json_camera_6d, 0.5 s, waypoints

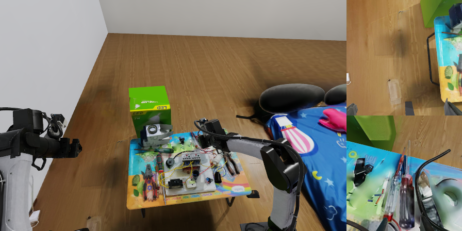R 157 131 988, -28 8 96, 91 -28 29, 32. L -395 126 668, 0 24 97, 100 -3 1, 92. Camera 887, -2 -67 -74
{"right": {"position": [0.157, 0.131, 0.988], "rotation": [-0.293, -0.956, -0.007, 0.915, -0.283, 0.288], "gripper": 0.032}, "left": {"position": [-0.395, 0.126, 0.668], "rotation": [-0.033, -0.971, 0.235, 0.999, -0.031, 0.011], "gripper": 0.092}}

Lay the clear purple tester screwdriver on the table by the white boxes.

{"right": {"position": [0.161, 0.140, 0.999], "rotation": [-0.286, -0.958, 0.015, 0.930, -0.274, 0.246], "gripper": 0.031}, "left": {"position": [-0.395, 0.126, 0.668], "rotation": [-0.032, -0.972, 0.234, 0.999, -0.030, 0.011], "gripper": 0.092}}
